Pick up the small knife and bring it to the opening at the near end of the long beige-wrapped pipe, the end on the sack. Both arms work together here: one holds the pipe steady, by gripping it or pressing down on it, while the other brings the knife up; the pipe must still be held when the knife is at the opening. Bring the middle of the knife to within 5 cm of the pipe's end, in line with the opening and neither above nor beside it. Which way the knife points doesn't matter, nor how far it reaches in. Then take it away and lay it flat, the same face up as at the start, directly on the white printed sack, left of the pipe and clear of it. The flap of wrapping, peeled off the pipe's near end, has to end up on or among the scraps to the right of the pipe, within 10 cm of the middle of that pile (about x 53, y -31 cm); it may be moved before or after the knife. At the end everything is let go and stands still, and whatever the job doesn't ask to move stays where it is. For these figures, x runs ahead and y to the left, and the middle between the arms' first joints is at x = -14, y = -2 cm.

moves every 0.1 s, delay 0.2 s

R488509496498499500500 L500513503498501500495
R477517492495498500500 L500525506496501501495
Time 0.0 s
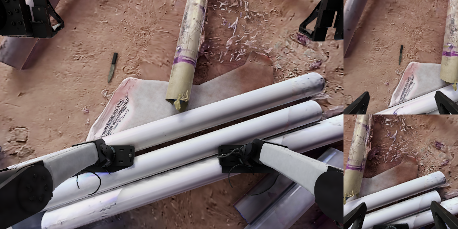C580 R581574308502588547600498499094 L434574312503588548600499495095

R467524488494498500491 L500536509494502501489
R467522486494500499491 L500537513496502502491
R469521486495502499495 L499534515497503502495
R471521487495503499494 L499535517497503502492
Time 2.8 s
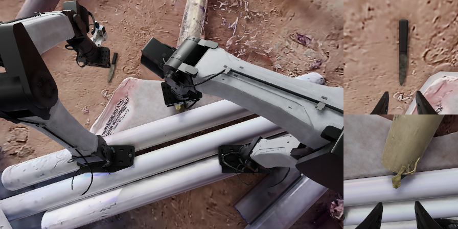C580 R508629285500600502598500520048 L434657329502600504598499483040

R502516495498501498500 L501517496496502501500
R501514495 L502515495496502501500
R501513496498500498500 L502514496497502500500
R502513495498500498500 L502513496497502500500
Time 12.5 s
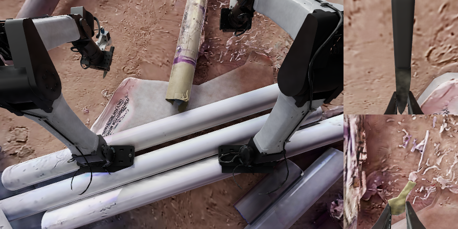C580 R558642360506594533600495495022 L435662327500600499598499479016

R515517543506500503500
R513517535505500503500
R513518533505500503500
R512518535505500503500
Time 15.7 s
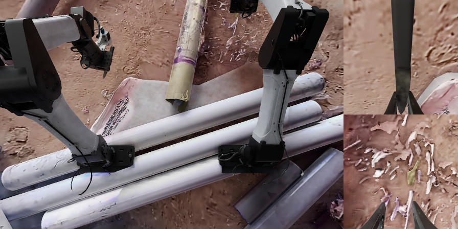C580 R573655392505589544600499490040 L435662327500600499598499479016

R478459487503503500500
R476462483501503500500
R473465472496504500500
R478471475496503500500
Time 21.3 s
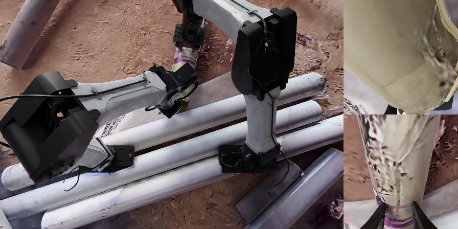C580 R517647339500600499598499481040 L497655284500600500568500427016

R499511494
R499511494
R499511494
R499511494
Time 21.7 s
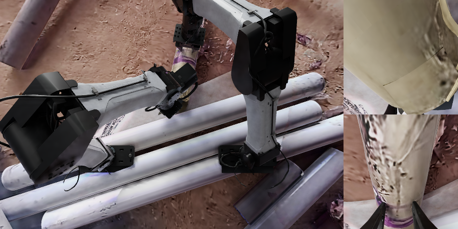C580 R517647339500600499598499481040 L497655284499600499569500428016

R499512494
R499511494
R499512494
R499511494 L489499495500505500500
R499511494 L477499490500510499500
R499511494 L464499485500515500500
R499511494 L460499484501518499500
R499511494 L460499487501519499500
R499512494 L459501487501520499500
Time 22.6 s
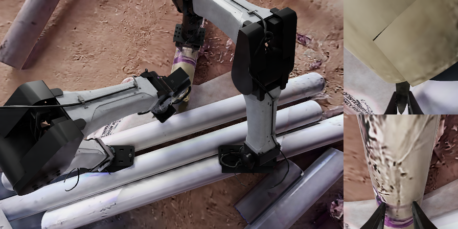C580 R517647339500600499598499481040 L490655280499600499563500422016

R499511494 L456502492500513500500
R499511494 L454503496500507500500
R499511494 L457503499500502500500
R499502494 L467508511500500501500
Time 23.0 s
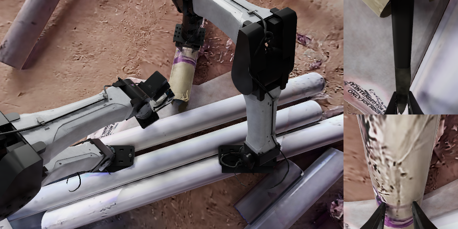C580 R517647339500600499598499481040 L476654277501600500553499415016

R499493494 L476513523499500501500
R499485494 L482517532499500501500
R500472495 L490520540501500500500
R502462493 L498520547504500498500
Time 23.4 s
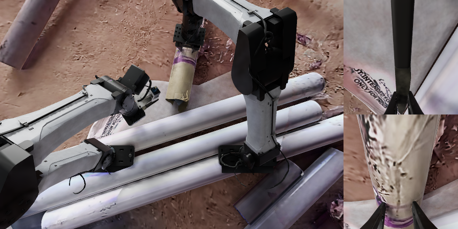C580 R517647339500600499598500481040 L466657279499600497557498418016

R503467490 L501515538505501498500
R510464486503500497500 L501516525504501499500
R516459484508500496500 L501516514504502499500
R517457486510500496500 L499516507
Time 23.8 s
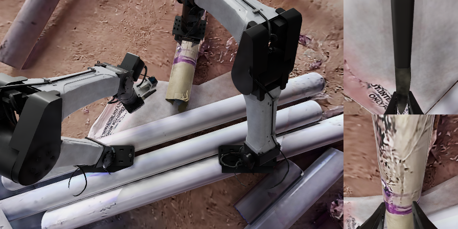C580 R517640341499600501598501481040 L465662290499600497559498419016

R519448492516499496500 L498516505
R521449495519499496500 L497515502
R523458493517499495500 L496515500
R524456494519498494500 L495512499
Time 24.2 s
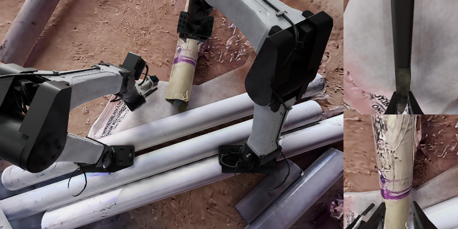C580 R521629338501600509598501481040 L466666293500600498558499419016

R525455496521498494500 L496508499
R524459496519498494500 L496506498
R525455497520498494500 L495506497500501501524
R525454498521498494500 L495505497499501501524
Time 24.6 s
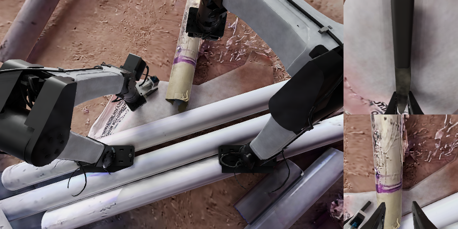C580 R527619335504597525598501483040 L466668293500600499558499419016

R521465497516498494500 L494505496499501501516
R514475499512499495500 L495504496
R509486501507500496500 L496502497
R507494499504500497500 L497486497
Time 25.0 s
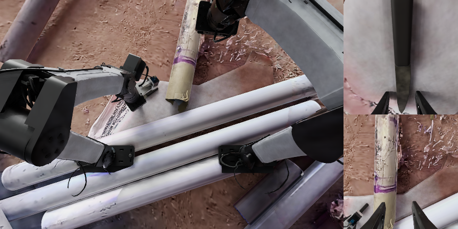C580 R532608334505591540599501486040 L466668293500600500558500418039

R507495498503500497500 L497471497
R507495497503500497500 L498467498
R507494498503501498500 L500457502
R506493498503501498500 L500455501
